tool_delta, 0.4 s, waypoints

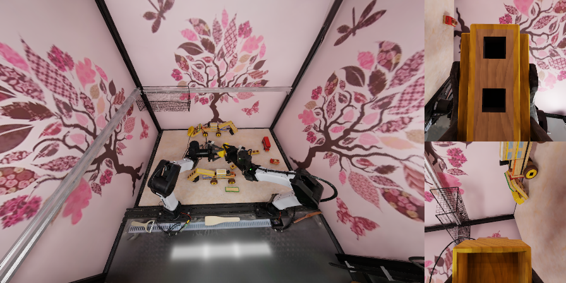R 89 653 485, -53 15 83, 1 98 -17, 52. L 63 646 445, 100 1 4, 0 -98 18, 52. Camera 871, 0 77 64, 100 0 0

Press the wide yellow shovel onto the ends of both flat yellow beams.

R500500500500500500460 L500500500500500500513
